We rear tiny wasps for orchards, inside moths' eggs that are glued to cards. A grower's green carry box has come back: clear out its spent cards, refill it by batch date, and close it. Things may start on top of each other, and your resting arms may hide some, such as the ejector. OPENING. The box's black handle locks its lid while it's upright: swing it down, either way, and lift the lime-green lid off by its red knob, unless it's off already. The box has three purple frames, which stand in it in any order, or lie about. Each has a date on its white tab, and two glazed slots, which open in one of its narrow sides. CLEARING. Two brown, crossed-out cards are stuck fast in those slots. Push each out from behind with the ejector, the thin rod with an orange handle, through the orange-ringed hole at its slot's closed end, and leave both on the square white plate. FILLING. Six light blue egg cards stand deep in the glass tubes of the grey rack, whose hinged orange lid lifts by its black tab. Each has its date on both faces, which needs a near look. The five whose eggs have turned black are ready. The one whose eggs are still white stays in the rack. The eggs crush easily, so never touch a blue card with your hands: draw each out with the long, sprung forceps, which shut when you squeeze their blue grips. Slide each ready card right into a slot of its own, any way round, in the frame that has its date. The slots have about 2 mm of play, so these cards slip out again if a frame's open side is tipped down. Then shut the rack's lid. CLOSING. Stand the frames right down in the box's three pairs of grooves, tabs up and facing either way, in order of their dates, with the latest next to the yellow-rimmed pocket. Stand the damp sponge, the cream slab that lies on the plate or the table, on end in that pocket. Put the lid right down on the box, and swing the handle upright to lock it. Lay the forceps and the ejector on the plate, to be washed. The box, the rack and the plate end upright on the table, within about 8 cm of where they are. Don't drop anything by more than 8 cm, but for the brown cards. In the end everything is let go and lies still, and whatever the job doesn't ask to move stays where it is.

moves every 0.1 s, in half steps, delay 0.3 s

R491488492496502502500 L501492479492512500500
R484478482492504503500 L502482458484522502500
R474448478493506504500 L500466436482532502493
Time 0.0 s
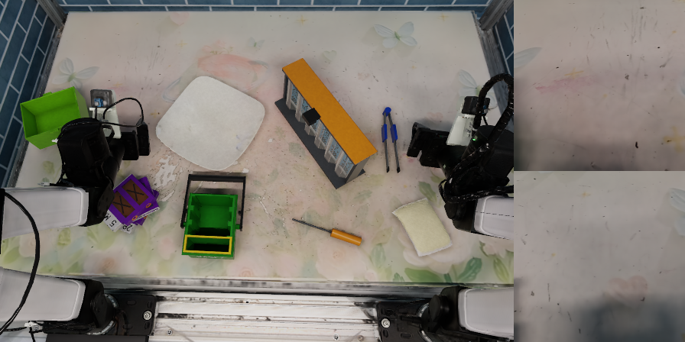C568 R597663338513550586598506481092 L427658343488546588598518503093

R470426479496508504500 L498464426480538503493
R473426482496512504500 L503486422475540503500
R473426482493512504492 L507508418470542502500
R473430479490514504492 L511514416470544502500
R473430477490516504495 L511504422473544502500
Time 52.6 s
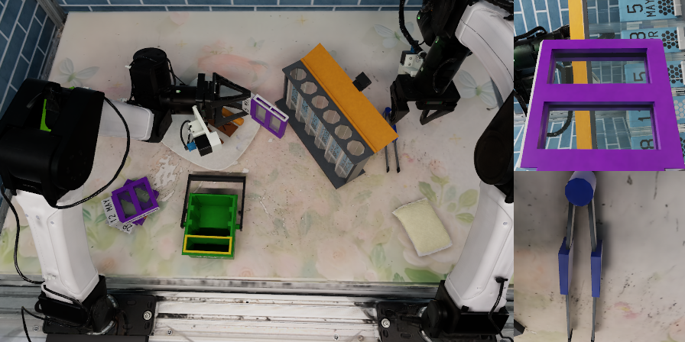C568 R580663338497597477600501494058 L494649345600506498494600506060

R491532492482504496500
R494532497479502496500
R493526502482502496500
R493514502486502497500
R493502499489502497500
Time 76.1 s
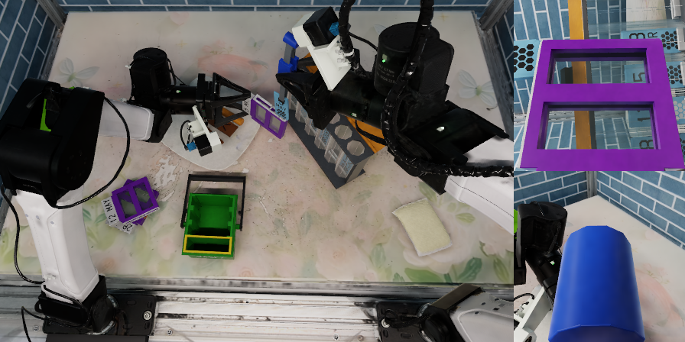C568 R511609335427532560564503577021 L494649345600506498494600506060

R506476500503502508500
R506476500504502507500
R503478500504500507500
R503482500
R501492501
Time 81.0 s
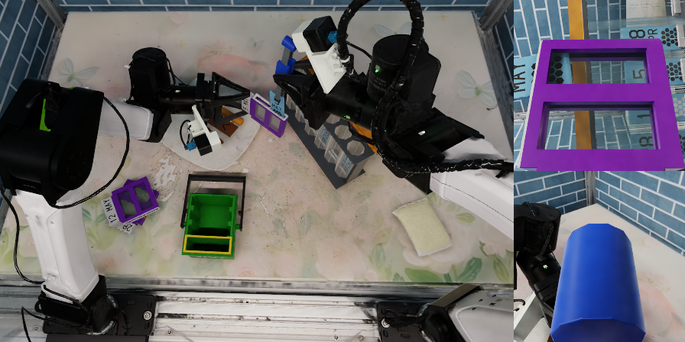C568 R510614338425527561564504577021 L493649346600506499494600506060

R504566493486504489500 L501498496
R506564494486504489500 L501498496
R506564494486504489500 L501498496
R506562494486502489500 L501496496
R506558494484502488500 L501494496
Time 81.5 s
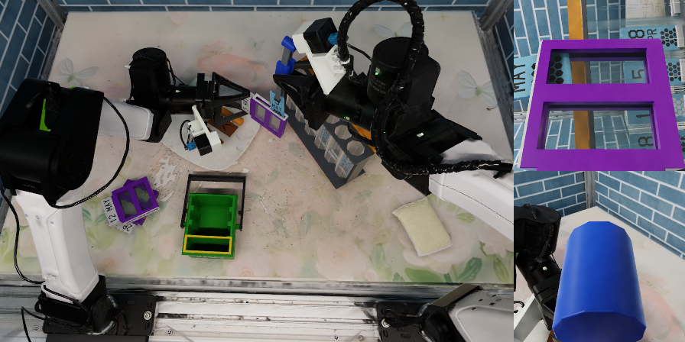C568 R510614338425526561564503577021 L493650346600506499494600505060

R506556494483502489500 L501494496504504498490
R507556493483502489500 L501492496506504497490
R507556493483502489500 L501492496504504498490
R507548493483502489500 L501492496504504498490
R507540493483502492500 L501494496
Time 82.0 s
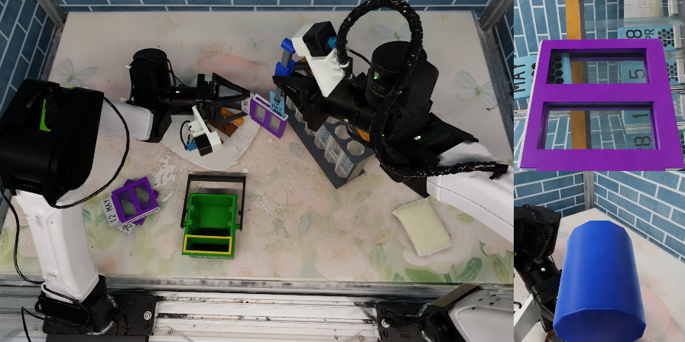C568 R510614338425525562564502577021 L493650345600507499493600505060

R508532491484502493500 L501494496
R508526491486502495500 L501494496
R508518491487502496500 L501494496
R508510491487502496500 L500494497
R510502490489502497500 L501494499
R510494493490502499500 L501494499
R511494494492504500495 L501496501
R508496494493504499505 L500496503
R507496496493502499500 L500496503
R508498497493504499500 L500498503
R508498497493504499500 L500498503
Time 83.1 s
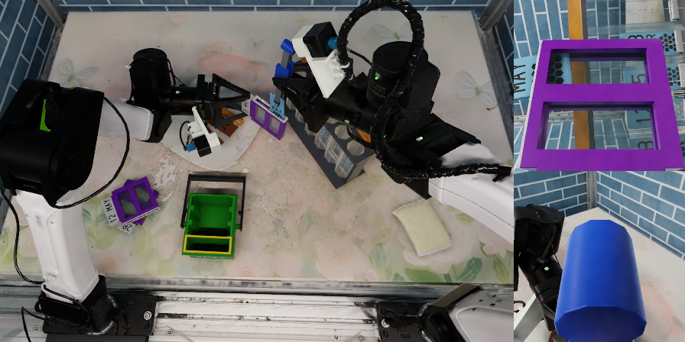C568 R510614337425525561563503577021 L493650345600506498494600506060

R508498497493504499500
R507498498493504499500 L500498506
R506500500494502497500 L499500507
L496500507
L495502509
L495502509
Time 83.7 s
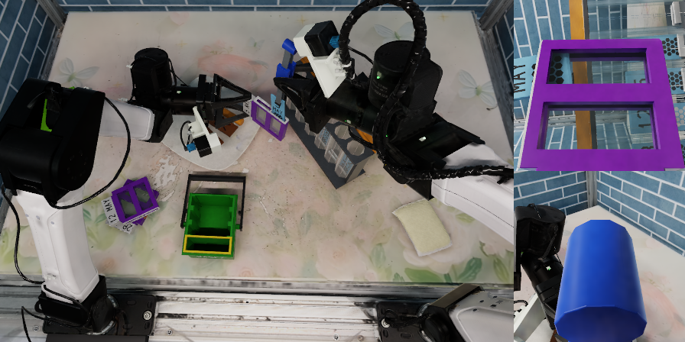C568 R511613337425527561564505577021 L494649344600506496495600507060

L496502507
L497502506
R499490501 L497504506
R497482503507500504500 L497506506497494500490
R497480503509500505500 L497506506497494500490
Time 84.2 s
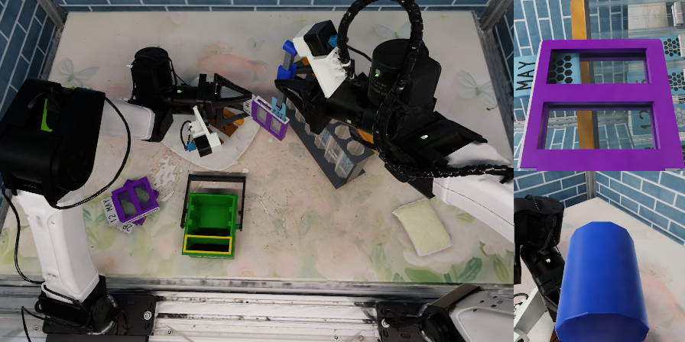C568 R511616336426531560565507576020 L494649344600505495495600507060

R497480503509498505500 L497506506496494502490
R497482503509498505500 L499510504496496502490
R496482502507498504500 L497512503494496503490
R497484503507498504500 L497512503496496502490
R499486501507498504500 L499512501496496502490
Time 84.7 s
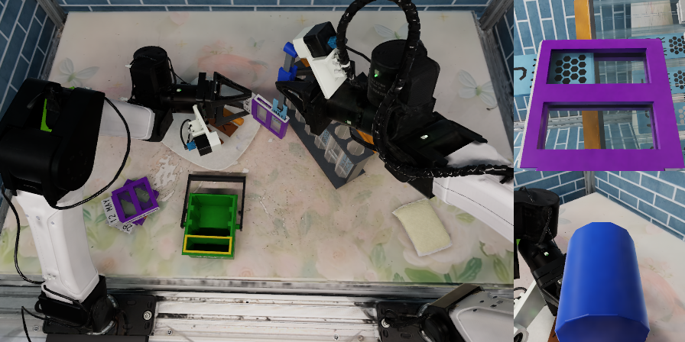C568 R512616336427531560565506576020 L494648344600505496496600508060

R499490501 L500512500
R499494499 L500510497
R497496497 L501510496
R497496497 L501508496
R497496497 L501506496
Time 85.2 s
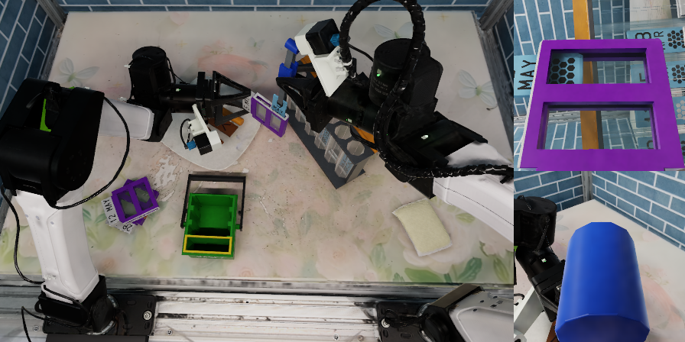C568 R512614337427529562566505575020 L494648345600505498495600507060

R497496497 L500506497
R497496497500498500509 L501504499
R499496499 L501504499
R499496499 L501504499
hold
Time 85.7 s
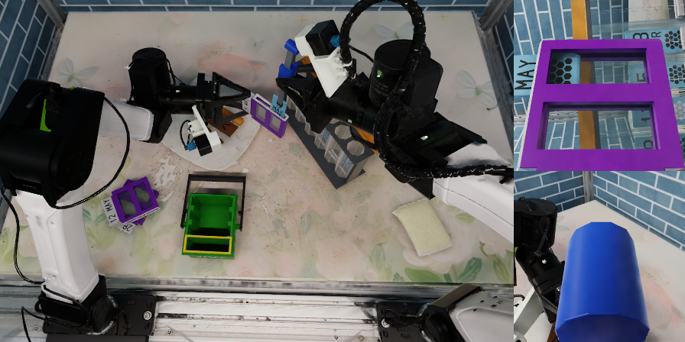C568 R512614337426528561565505576021 L493649345600505498495600507060

hold
hold
hold
hold
hold
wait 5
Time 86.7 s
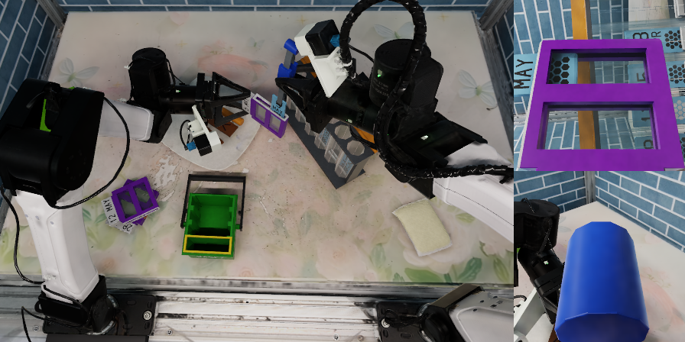C568 R511614337426528561564505576021 L493649345600505498495600507060

hold
hold
hold
hold
R499500499
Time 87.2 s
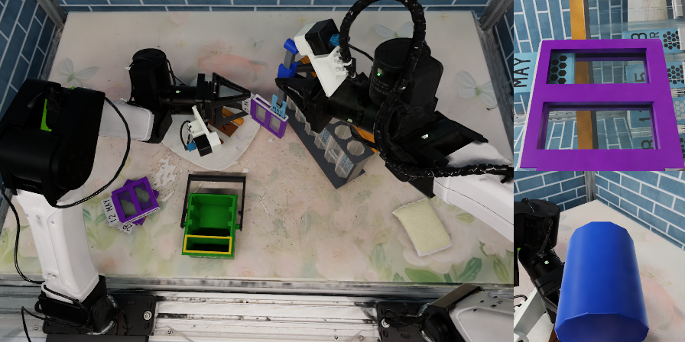C568 R511614337426529561565505576021 L493649345600505498495600507060

R500502497
R499506499
R500510500
R500516500
R499520501
R499526501503500500500
R499534501
R500538503
R499542501
R499548501
R499554501494500497500
R499558501493500496500
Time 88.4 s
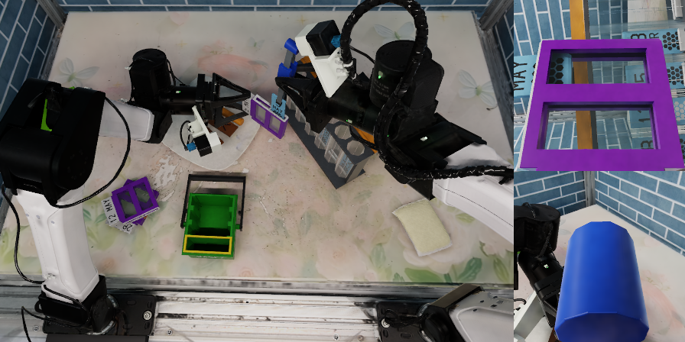C568 R511614337426526561564504576021 L493649345600505498495600506060

R499554501493502496500
R500548500494502497500
R500544500494502497500
R501544501494502497500
R501542501494502497500
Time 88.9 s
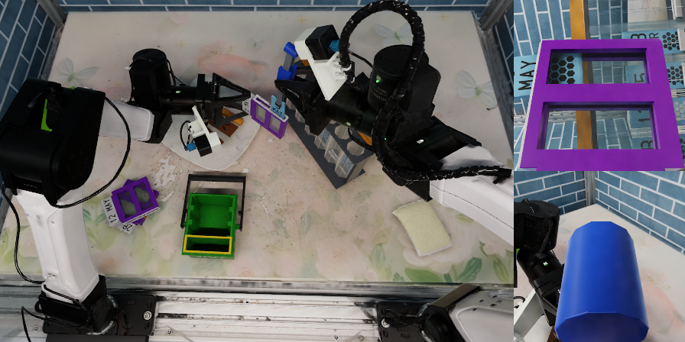C568 R511616337425526561564504576021 L493649345600505498495600506060

R501542501494502497500
R501538501494502497500
R501522501
R500506503
hold
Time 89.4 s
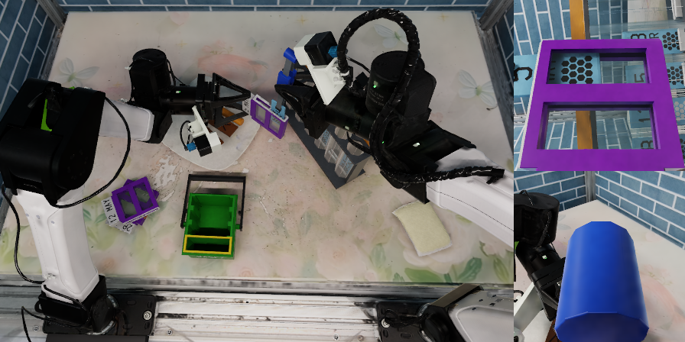C568 R511620337426528561565505576021 L493649345600505498495600506060

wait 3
R496498496500490500500
R493498490501482499500
R493498490501478499500
R493496490503474497500
R493492490503474497500
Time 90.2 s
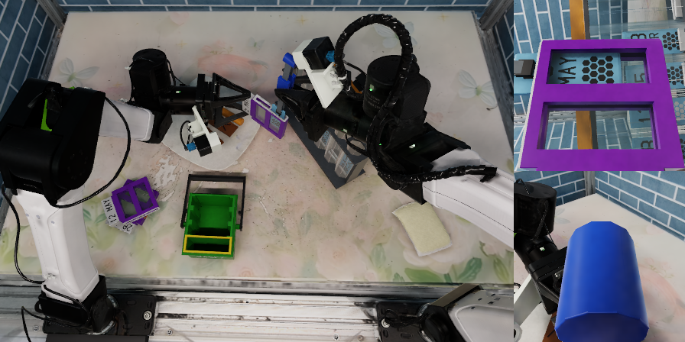C568 R511622336425529560563506577021 L493649345600505498495600506060

R491494492503472497500
R494492494501476499500
R497492500500478497500
R497492497500484497500
R496492496500486497500
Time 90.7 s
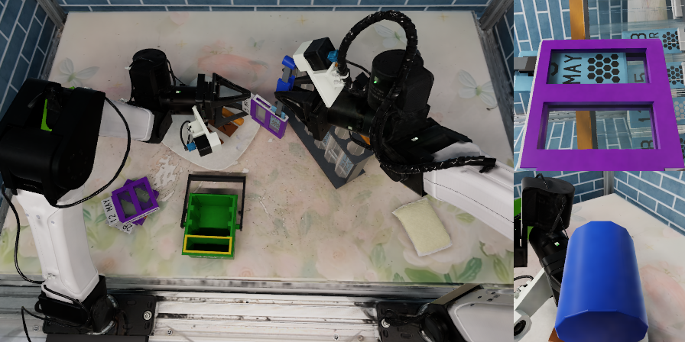C568 R511622336419528552555505583021 L493649345600506499495600506060

R500492500499502499500
R506490508499516499500
R506490508499516499500
R510490510499522499500
R511490505499524501500
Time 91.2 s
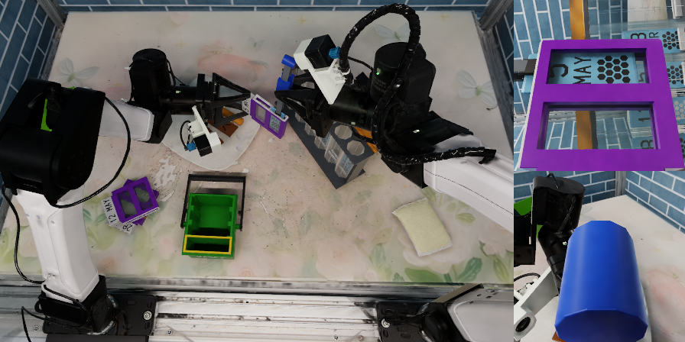C568 R511622337418528549552505585021 L493649345600505498495600506060

R508490500500524500500
R507492493500520500500
R507492493500516500500
R507492496499510501500
R507492496499506501500
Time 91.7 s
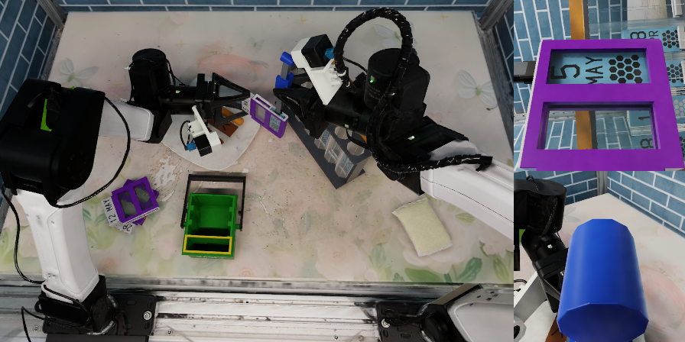C568 R510622337423529558561505579021 L493649345600506499495600506060

R507492496
R506492494
R506494494
R504494493
R501494493
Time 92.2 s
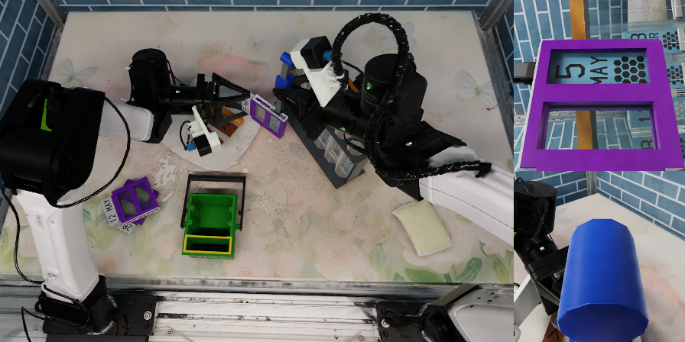C568 R511622338426528560564505576021 L493649345600505498495600506060

R500498494
R500504497
R500508497
R499506499
R499504499
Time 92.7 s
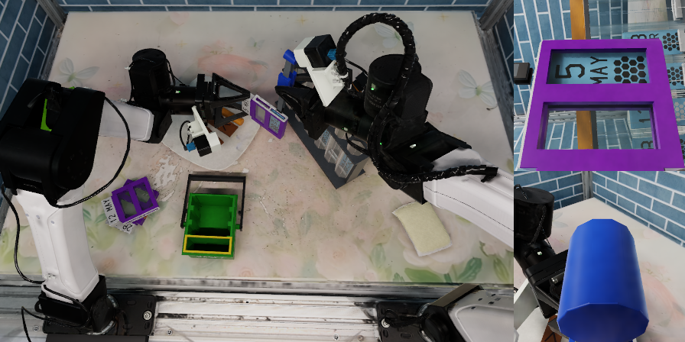C568 R512620337426527562565505576021 L493649345600505498495600506060

hold
hold
hold
hold
R500492497496500496500
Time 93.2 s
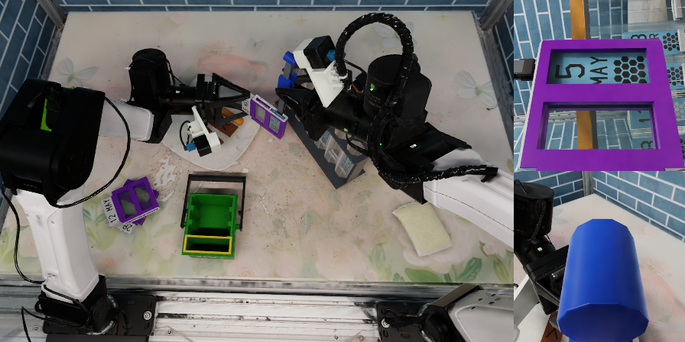C568 R512621337426529561565505576021 L493649345600505498495600506060

R503486494490500493500
R510484484483502486500
R515484476480502481500
R525490460477504472500
R532504450471506464500
R536516443467506460500
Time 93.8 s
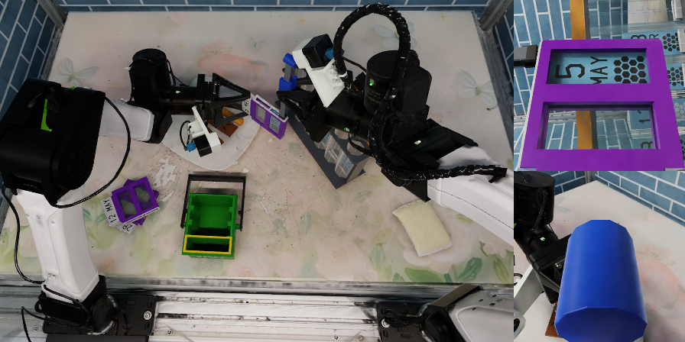C568 R513621335428537559566509575021 L493649345600505498495600506060

R540526441467506457500
R541536440465506455500
R543540438465506455500
R543540438465504455500
R544540440467504457500
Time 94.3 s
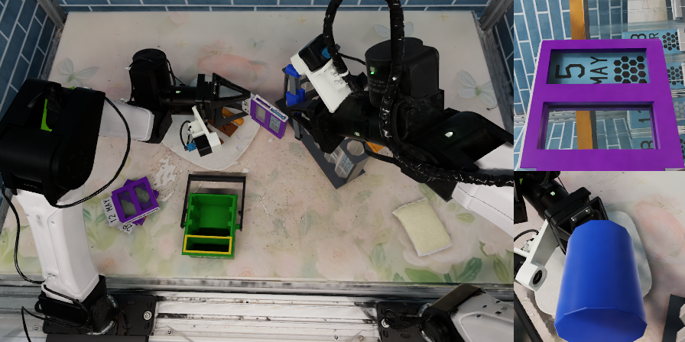C568 R517622324439561551569510572021 L493649345600505498495600506060

R543542441467506457500
R543548441465506458500
R541554443464506457500
R541560443461508457500
R540560441461508457500
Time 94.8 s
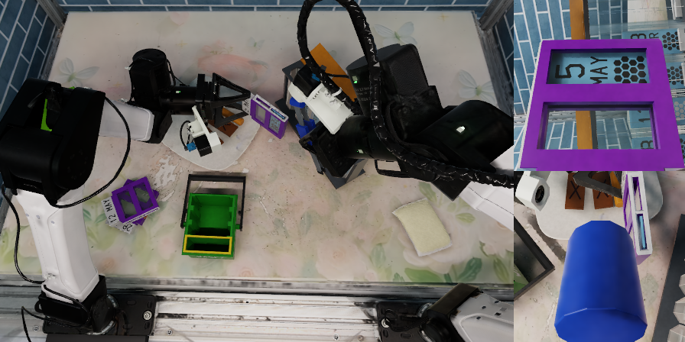C568 R523628312456581537572507569021 L493649345600505498495600506060

R540560441462508458500
R540560441462508458500
R540560444462506458500
R538562443462506458500
R540564441462506458500
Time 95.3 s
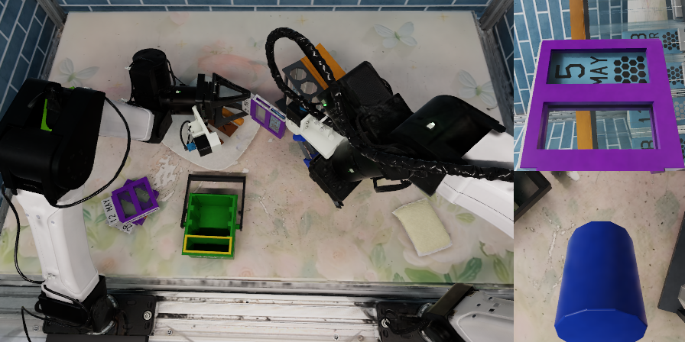C568 R528639301476595519575506566021 L493649345600505498495600506060

R538566440464506460500
R540572438462506458500
R543582435461506457500
R547590434459506456500
R543570444468504464500
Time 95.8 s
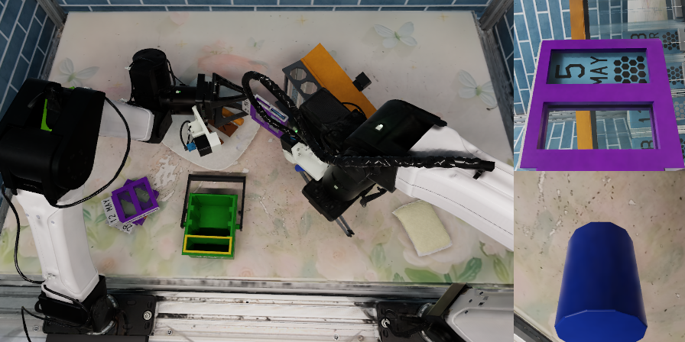C568 R531649292495600500578504563021 L493649345600505498495600506060

R541568448471502467500
R537564453474502469500
R535560458475500471500
R532556464480500475500
R528548474484498482500
